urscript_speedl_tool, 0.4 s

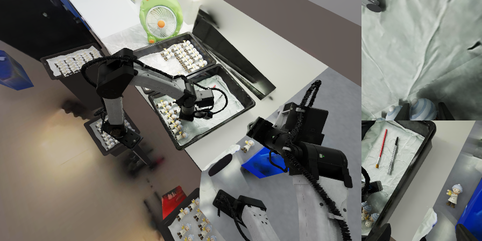R 272 495 206, 2 81 59, 86 29 -43, 70. L 39 690 376, 5 98 22, -22 22 -95, 30. Camera 721, 0 90 45, 100 0 0

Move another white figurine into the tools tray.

speedl(in_tool([0.000, 0.000, 0.000, 0.00, 0.00, 0.00]), a=5) # right
rq_move(65) # right
speedl(in_tool([0.015, -0.064, -0.109, 0.00, 0.00, 0.00]), a=5) # left
rq_move(213) # left
